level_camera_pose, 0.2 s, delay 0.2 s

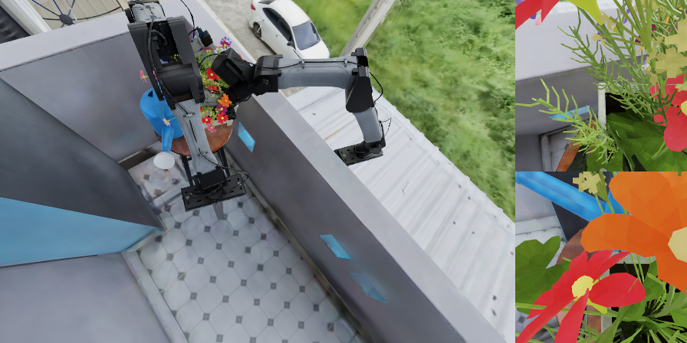R -82 552 392, -66 74 -13, -34 -15 93, 26. L -95 537 549, 72 66 19, 35 -12 -93, 26. Camera 672, 14 93 34, 99 -15 0
R480638348434574487466485593026 L476634387572566519535488407026

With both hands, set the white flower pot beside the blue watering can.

R479638347434574487465484592048 L477634387573565519536487408048
